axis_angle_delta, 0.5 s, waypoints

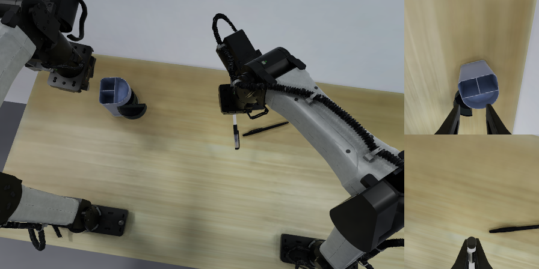R 342 -34 118, 13 12 -98, 25 -96 -9, 7. L 328 333 181, 7 11 -99, 100 -5 7, 31. Camera 100 15 701, 25 4 -97, 14 -99 0

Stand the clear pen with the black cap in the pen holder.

right position: -0.8 14.3 12.3; rotation: 0.48 -0.75 0.45 43.2; gripper: 0.0
left position: -5.9 5.2 4.0; rotation: 0.49 -0.26 -0.84 55.5; gripper: 3.1
